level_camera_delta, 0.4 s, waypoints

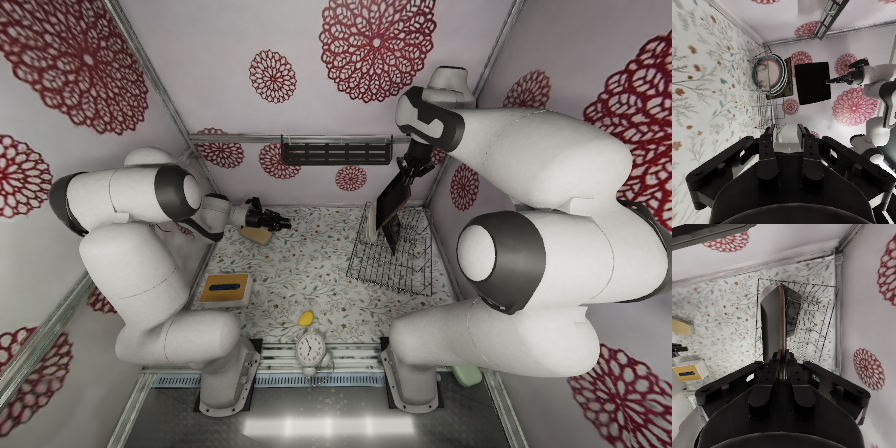R 258 484 606, -7 100 -5, 99 6 -15, 5. L -203 682 572, 99 13 -9, 12 -99 -11, 34. Camera 896, 0 77 64, 100 0 0

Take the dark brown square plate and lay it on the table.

R389576484508491554495 L517512512488487487501
